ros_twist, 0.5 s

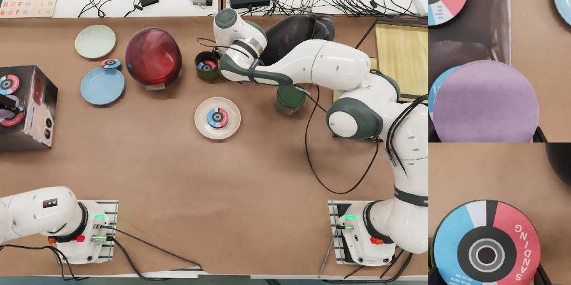R 644 -34 92, 23 -10 -97, -41 -91 -1, 88. L 353 773 222, 0 -9 -100, 9 -99 9, 87. Camera -37 23 1038, 32 1 -95, 0 -100 -2

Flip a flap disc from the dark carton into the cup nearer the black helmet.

right_twist: {linear: {x: -0.001, y: 0.000, z: 0.000}, angular: {x: 0.00, y: 0.00, z: 0.01}}
right_gripper: {position: 0.089}
left_twist: {linear: {x: 0.027, y: -0.141, z: 0.035}, angular: {x: -0.31, y: -0.10, z: -0.11}}
left_gripper: {position: 0.071}
